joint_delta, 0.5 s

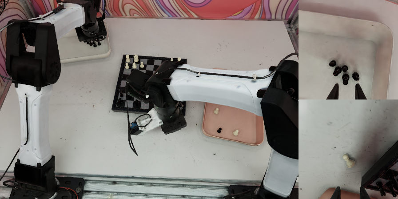R joints 60 107 79 -65 12 -53, 196 -42 65, 14 -15 -98, 92 39 7, 24. L joints -9 133 110 -38 -14 -27, 561 263 60, 49 18 -86, 37 -93 1, 19. Camera -126 1 708, 53 4 -85, 5 -100 -1

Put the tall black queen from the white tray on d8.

R538470451555594281501 L500500500500500500499
